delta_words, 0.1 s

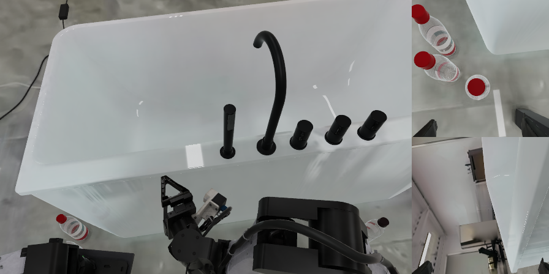R -114 627 274, -45 10 89, -9 98 -15, 91. L -465 966 181, -1 81 59, 100 0 2, 74. Camera 1285, -3 83 56, 100 4 0

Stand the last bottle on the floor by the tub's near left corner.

R right 0 open 1 L left 3 up 3 near 2 tipaway 0 open 1
